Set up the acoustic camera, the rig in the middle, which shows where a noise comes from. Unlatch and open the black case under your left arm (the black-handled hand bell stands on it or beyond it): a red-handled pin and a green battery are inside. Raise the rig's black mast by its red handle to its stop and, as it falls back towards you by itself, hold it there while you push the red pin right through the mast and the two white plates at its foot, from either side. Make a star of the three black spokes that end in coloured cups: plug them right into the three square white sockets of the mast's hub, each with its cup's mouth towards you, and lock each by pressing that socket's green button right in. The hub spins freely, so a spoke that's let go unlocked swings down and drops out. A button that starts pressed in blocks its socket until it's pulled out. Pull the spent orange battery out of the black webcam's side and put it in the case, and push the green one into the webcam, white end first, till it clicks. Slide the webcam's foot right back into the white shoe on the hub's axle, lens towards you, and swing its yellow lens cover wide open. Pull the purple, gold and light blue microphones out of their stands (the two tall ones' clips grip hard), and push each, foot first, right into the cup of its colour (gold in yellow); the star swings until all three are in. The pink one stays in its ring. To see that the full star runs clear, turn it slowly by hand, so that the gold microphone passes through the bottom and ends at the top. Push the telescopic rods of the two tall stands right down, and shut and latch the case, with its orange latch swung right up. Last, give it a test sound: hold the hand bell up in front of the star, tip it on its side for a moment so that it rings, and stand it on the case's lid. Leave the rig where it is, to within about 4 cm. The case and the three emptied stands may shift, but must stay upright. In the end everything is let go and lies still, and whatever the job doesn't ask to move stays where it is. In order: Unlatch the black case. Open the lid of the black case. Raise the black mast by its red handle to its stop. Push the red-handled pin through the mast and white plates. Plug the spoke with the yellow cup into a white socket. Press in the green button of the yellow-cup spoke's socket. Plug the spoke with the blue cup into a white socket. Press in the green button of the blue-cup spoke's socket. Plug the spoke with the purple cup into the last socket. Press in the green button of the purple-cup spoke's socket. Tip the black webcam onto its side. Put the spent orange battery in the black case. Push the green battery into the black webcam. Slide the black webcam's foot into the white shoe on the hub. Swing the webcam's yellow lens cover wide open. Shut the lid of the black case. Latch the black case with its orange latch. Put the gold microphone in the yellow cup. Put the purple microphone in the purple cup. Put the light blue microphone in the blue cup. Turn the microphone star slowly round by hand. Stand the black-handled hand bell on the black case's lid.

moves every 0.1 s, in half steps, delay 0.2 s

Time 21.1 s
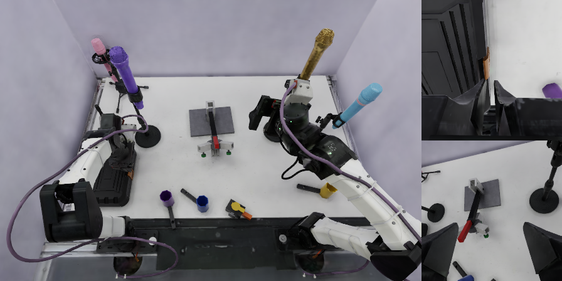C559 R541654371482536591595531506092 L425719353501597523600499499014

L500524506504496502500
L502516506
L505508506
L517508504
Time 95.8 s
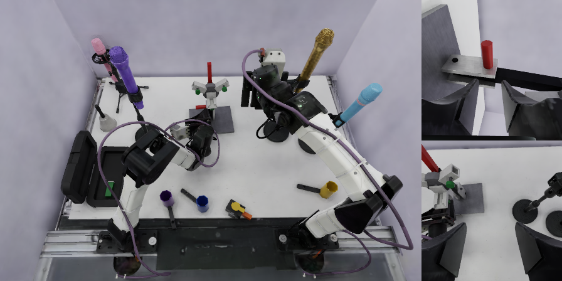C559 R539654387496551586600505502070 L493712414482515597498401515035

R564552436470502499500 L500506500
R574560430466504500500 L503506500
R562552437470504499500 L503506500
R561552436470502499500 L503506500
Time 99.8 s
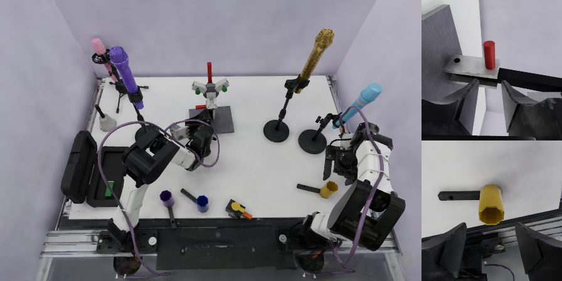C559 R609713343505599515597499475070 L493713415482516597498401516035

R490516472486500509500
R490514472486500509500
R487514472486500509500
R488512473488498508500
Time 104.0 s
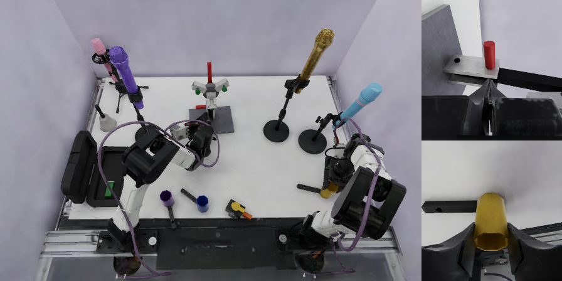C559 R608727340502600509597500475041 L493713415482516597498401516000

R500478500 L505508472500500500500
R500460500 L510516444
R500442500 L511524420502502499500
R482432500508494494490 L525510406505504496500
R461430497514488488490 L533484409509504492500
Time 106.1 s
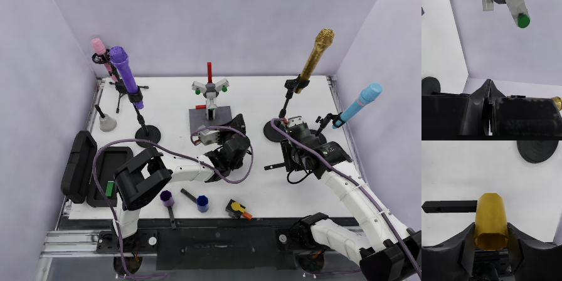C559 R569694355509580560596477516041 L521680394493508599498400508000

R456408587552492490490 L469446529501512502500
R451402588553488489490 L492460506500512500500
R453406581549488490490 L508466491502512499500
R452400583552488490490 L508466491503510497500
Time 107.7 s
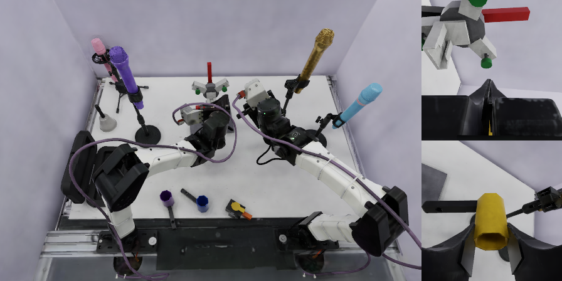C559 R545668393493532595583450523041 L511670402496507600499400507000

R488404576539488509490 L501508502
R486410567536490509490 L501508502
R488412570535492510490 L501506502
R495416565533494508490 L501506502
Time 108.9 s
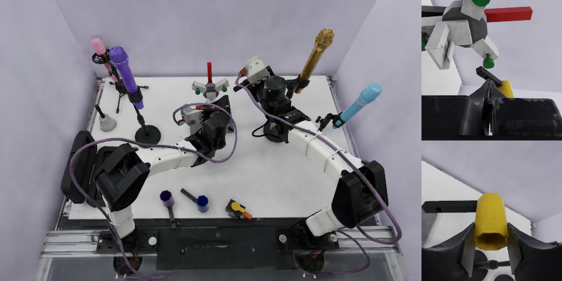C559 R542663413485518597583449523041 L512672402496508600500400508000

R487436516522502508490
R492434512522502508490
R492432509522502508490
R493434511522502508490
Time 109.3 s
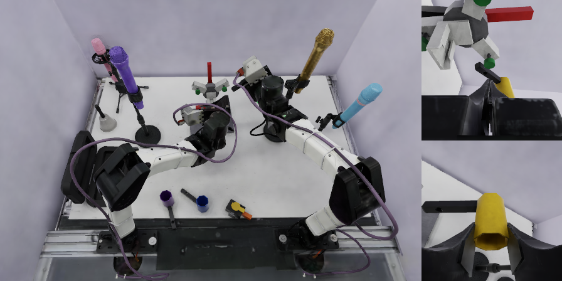C559 R541664414484518597583449523041 L512672402496508600500400508000

R493434511522502508490
R495438510521502506490
R498456507517502504490
R500476503510502502490
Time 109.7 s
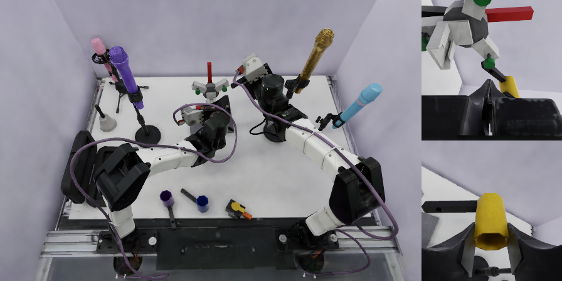C559 R540659415484512598584450520041 L512672402496508600500400508000

R501494502
hold
R502506499
R502508499
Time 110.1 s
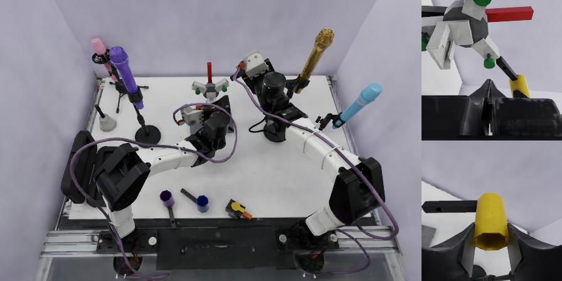C559 R540655416485507599585450517041 L512672402496508600500400508000

R502508499
R500508497
R502508499
R502508499
R500508497
R500508497
R496512495
R493516495
R489520493
R491518492
R495518494
R500512497
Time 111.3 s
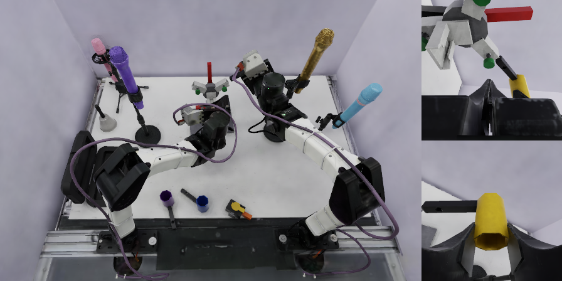C559 R539656415484508598585450518041 L512671402496508600499400508000

R502510499
R502508499
R502508499
R499506498
R499504498
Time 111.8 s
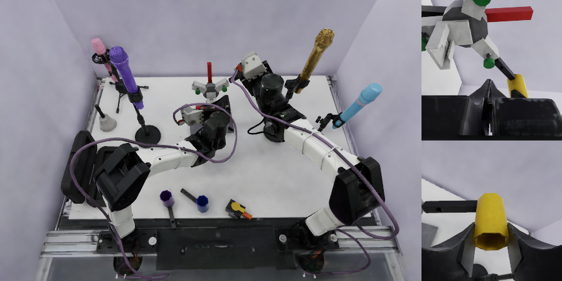C559 R539657415484508598585450518041 L512671402496508600499400508000

hold
hold
hold
hold
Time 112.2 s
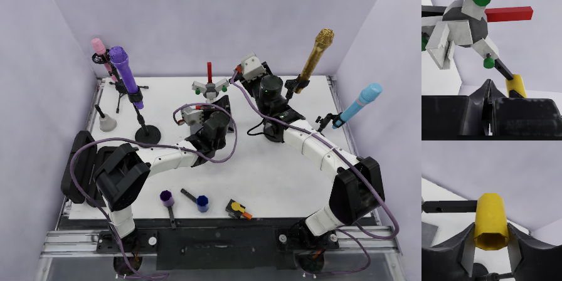C559 R539657415485508598585450517041 L512671402496508600499400508000

hold
hold
R498498501
R497496503
R498496501
R497496503
R498496501
R498496501
R498496501
R498496501
R498496501
R498496501
R498494501
R498496501
R500496503
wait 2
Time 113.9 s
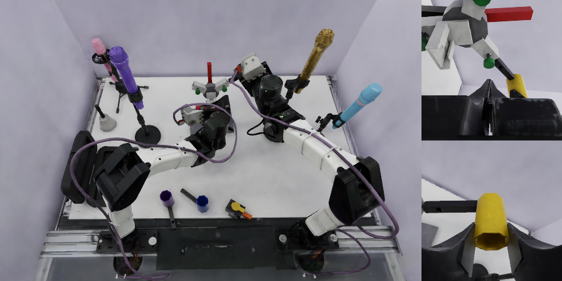C559 R538657415484508598585450517041 L512671402496508600499400508000

hold
hold
hold
hold
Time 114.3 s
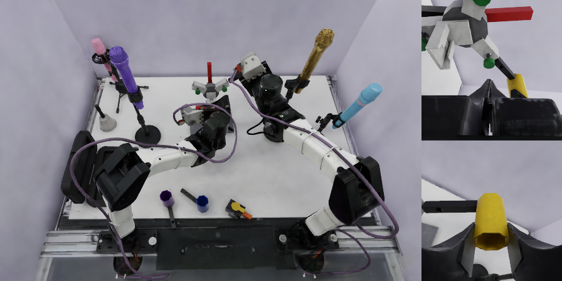C559 R538657415484508598585450517041 L512671402496508600499400508000

hold
R494502500
R489506499
R489506499
R486506496
R486504496
R485504497
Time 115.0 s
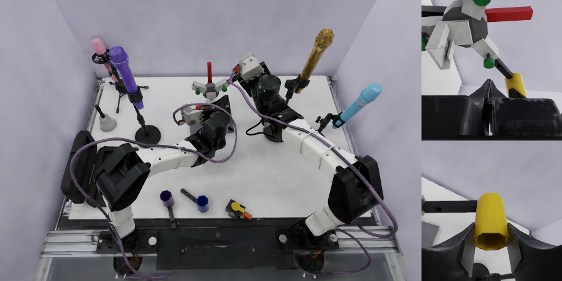C559 R538658415485509598584449518041 L512671402496508600499400508000

R481506496
R476510497
R476508497
R477508498501494502490
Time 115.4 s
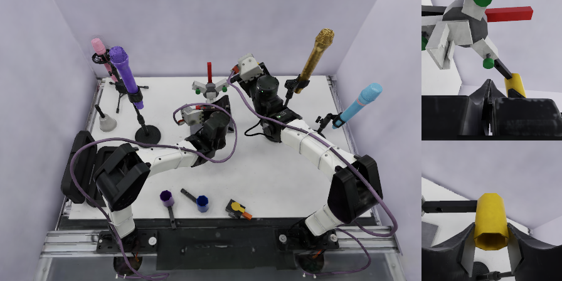C559 R537658415488509599585449515041 L512671402496508600499400508000

R477508498501494502490
R479508497501492502490
R478508495501492502490
R478508495501492502490
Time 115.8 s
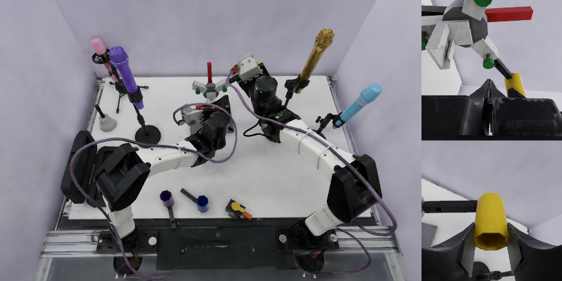C559 R537658415489508599585449514041 L512671402496508600499400508000

R479508497501492502490
R479510497498492501490
R483514496497492500490
R486520496496494498490
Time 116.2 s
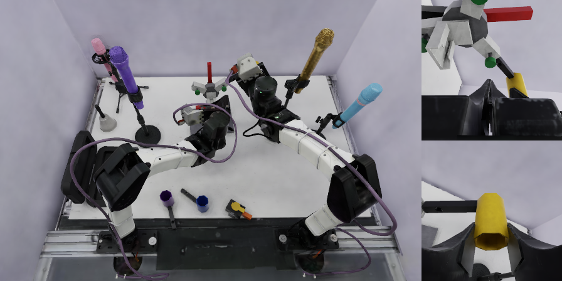C559 R536656415488506599585450513041 L512671402496508600499400508000

R487522498495494497490
R490524498493494498490
R490524498492494496490
R490524498492494496490
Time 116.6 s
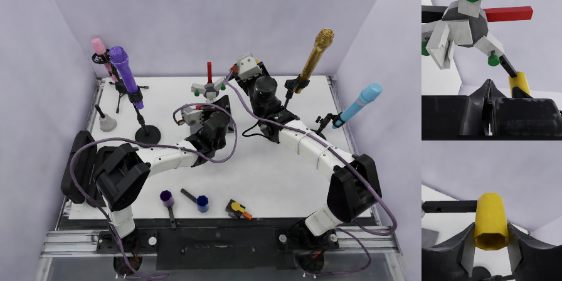C559 R536656415488504599586450513041 L512671402496508600499400508000

R496516498495496497490
R503508500496498498490
R508500501499498498490
R514492501500500500490
R514492501
R513492502
R514492501
R514492501
R513492500
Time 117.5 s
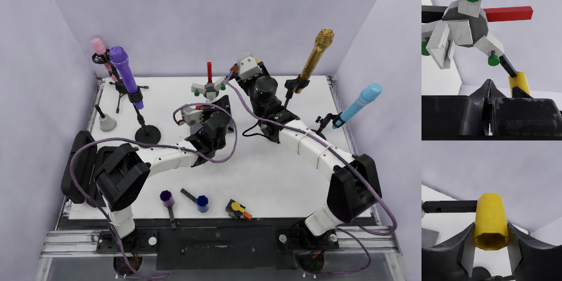C559 R536656415488504599586450513041 L512671402496508600499400508000

R513492500
R513492500
R512492498
R512492498
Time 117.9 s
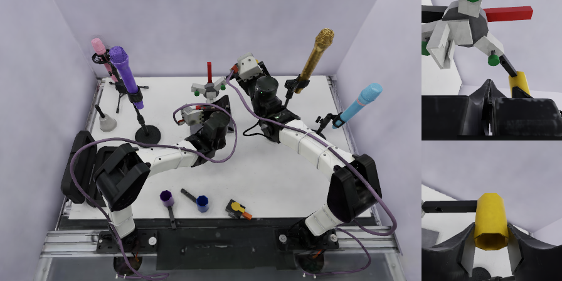C559 R536656415486504599586450514041 L512671402496508600499400508000

R509490498
R509488498
R507486499
R504486499
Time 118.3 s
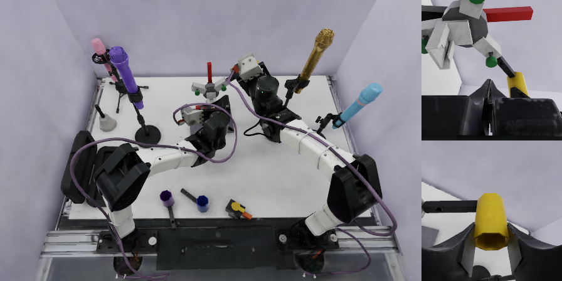C559 R537657415487506599585450515041 L512671402496508600499400508000

R504484499
R504484499
R508488501501500502490
R514492504500500500490
R514492504
R519490504
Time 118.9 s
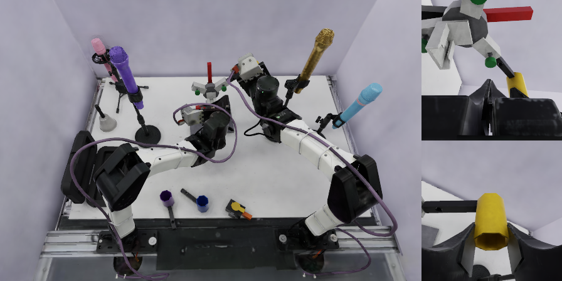C559 R536657415484507598585450518041 L512671402496508600499400508000

R515488503
R515488503503506500490
R518486503503506500490
R518486503503506500490
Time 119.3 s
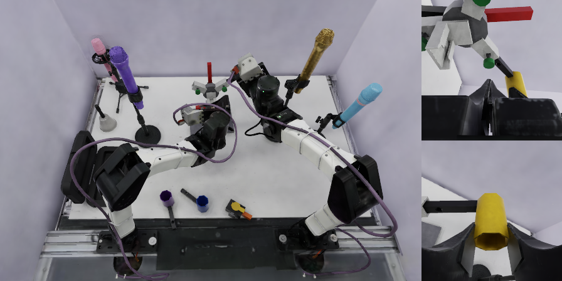C559 R536658415483508598584450519041 L512671402496508600499400508000

R515486503503506500490
R511486501504506502490
R511484501504506502490
R510484502504506502490
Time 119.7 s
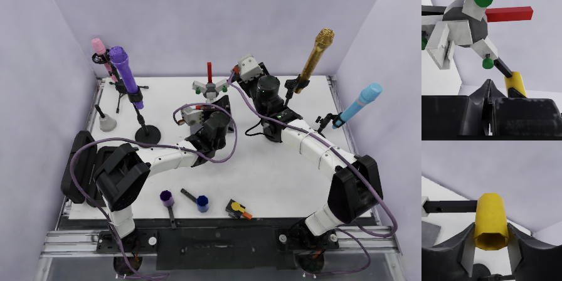C559 R536658415483509598584450519041 L512671402496508600499400508000

R510484502504504502490
R508484501
R507486502
R504488502
R501494504
R500500506
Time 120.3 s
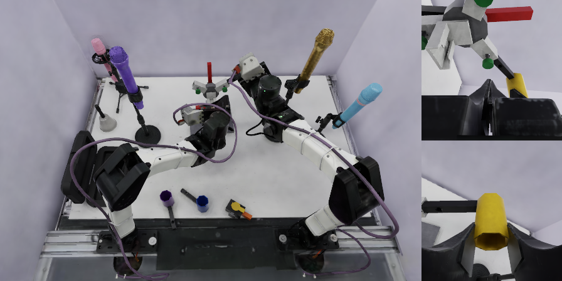C559 R537656414484508598585450518041 L512671402496508600499400508000

R500500506
R500502506
R500504506
R498506504
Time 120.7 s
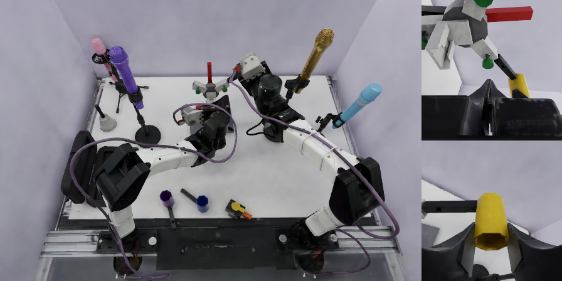C559 R538655415484507599585450517041 L512671402496508600499400508000

R498506504
R498504504
R498506504
R498506504
R500506503
R498504501
hold
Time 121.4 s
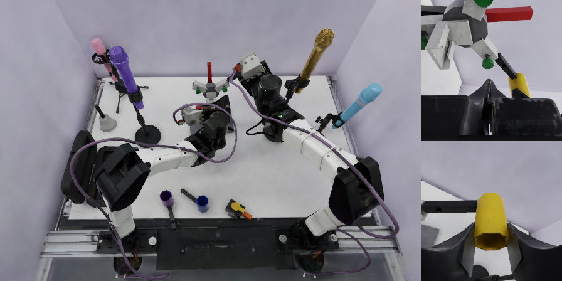C559 R537656415484507599585450517041 L512671402496508600499400508000

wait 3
R503506497
R507512496
R507514496
R506516495
R505518493
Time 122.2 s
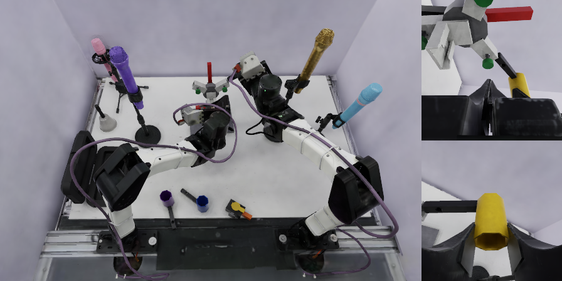C559 R538655415485506599585450516041 L512671402496508600499400508000

R504522492
R504522492
R502520493
R502516493
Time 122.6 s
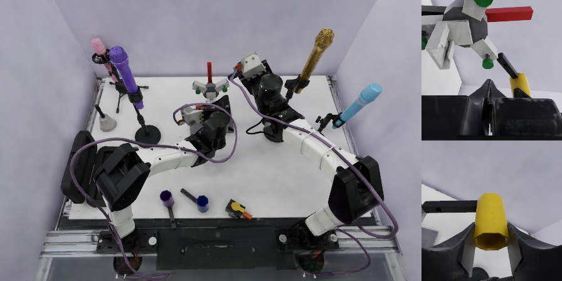C559 R538655416485505599586451516041 L512671402496508600499400508000

R502504496
R502498496
R502494496
R502494496
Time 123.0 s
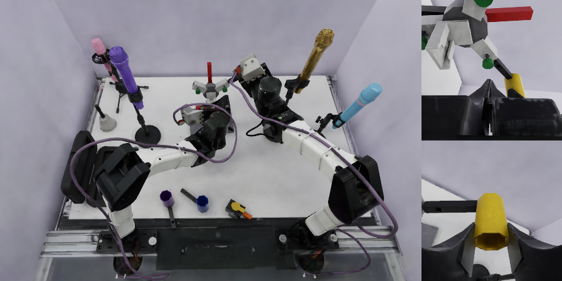C559 R538658415485507599585450516041 L512671402496508600499400508000

R502494496
R500496497
hold
hold
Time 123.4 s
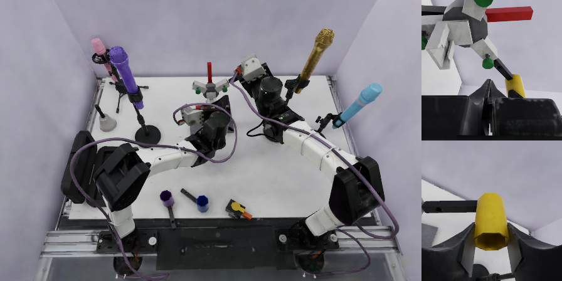C559 R539657415485506599585450516041 L512671402496508600499400508000

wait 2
R494506500
R489510499
R489510499
R485512497
R483514499
R483514499
R477516498
R476516499
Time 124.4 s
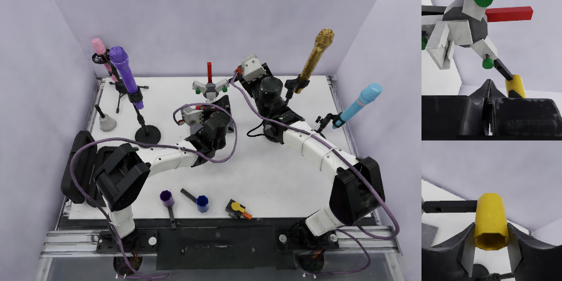C559 R538658414485507599585450517041 L512671402496508600499400508000

R477516501
R480516501
R481516503
R483520504
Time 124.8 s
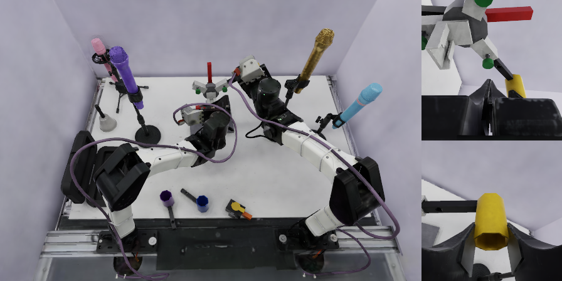C559 R537658414486506599585450516041 L512671402496508600499400508000

R481518503
R483518504
R484518503
R488516502
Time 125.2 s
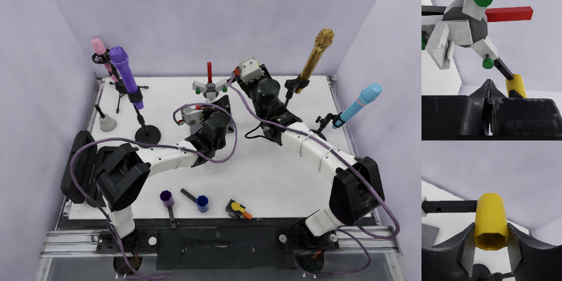C559 R537658414486506599585450515041 L512671402496508600499400508000

R494510502
hold
hold
hold
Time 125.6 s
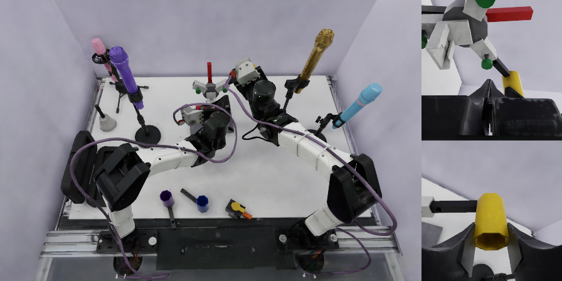C559 R535660414485507599585450516041 L512671402496508600499400508000

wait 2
R494506500500500503490
R483512499498498504490
R477518498497498505490
R473520496495498507490
R475520495495498507490
R478518495497498505490
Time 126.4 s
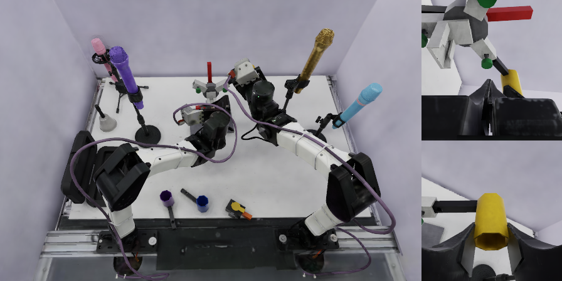C559 R534661414486507599586451516041 L512671402496508600499400508000

R476518494497496505490
R478518495495496504490
R476518494495496504490
R478518495495496504490
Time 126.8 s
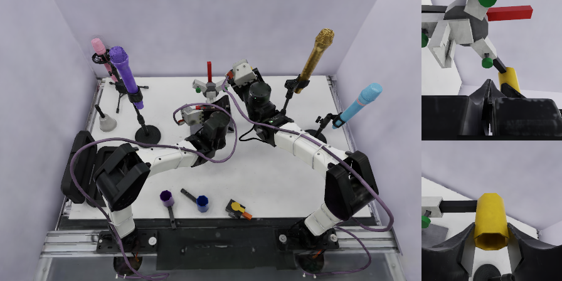C559 R532663414485507599587453517041 L512671402496508600499400508000

R481514496
R486510496
R489508496
R492506496
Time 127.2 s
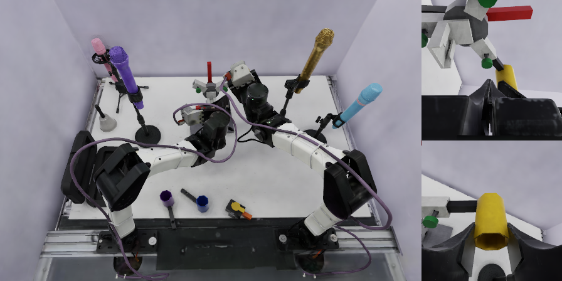C559 R530664414484508598587455518041 L512671402496508600499400508000

R492506496
R492506496
R493506498
R495504497
R495504497
R495504497
R495504497
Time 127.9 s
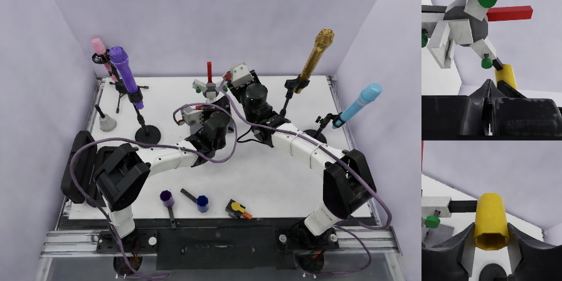C559 R529664414484508598587455518041 L512671402496508600499400508000

R494504500
R494504500
R496504498
R496504498
R496504498
R496504498
R496504498 L501502520
R496504498 L501506541
R496504498 L500508550
R496504498 L498512554
